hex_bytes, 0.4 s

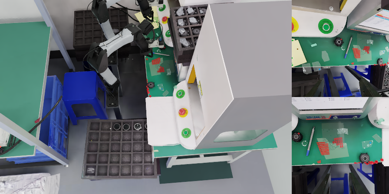R 36 1160 866, 44 90 1, 5 -1 -100, 31. L 37 1118 1113, 42 88 -21, 15 -30 -94, 58. Camera 1353, 0 90 44, 100 0 0

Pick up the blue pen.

73560090B7DD81082DAC47DC78488F73F7D2771602
